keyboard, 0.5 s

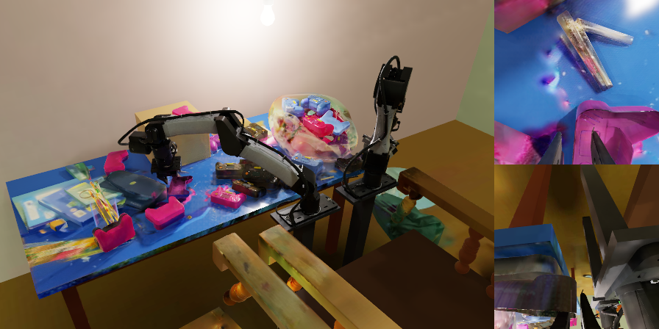R 456 819 1269, -39 88 -27, 44 -8 -89, 8. L -274 831 1160, 7 97 25, 100 -8 5, 25. Camera 864, 0 55 84, 100 0 0

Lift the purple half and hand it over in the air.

R> x8 L> f10 w2
